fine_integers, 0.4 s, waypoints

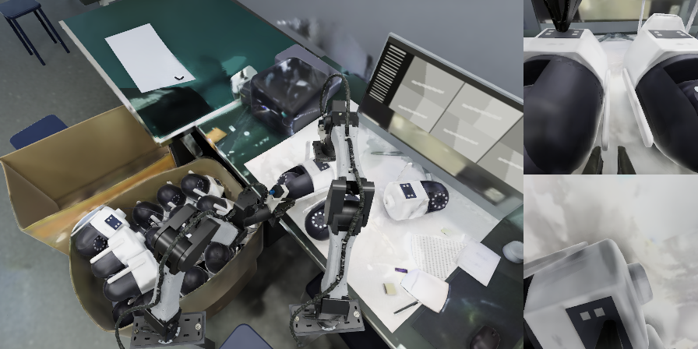R 470 -289 143, 20 4 -98, 3 -100 -4, 0. L 342 -162 91, 36 -91 -21, -93 -38 3, 14. Camera -126 -44 981, 55 -3 -83, -7 -100 -1
46958,-28853,14266,-30865,-456,-3053,0,34221,-16185,9092,16777,-10983,13261,1383

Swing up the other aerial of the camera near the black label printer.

46710,-28777,13215,-30896,-548,-2494,0,34151,-15457,7623,16714,-11344,13212,1500
